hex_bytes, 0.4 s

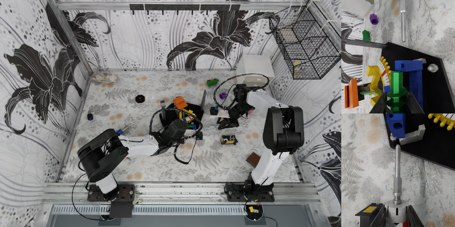R 240 826 428, -51 85 -16, -3 17 99, 29. L 67 816 415, 47 59 66, 1 74 -67, 25. Camera 903, -1 86 52, 100 1 0

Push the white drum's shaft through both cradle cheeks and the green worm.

800800800800800800FFD7F387B8477E383280EFFF
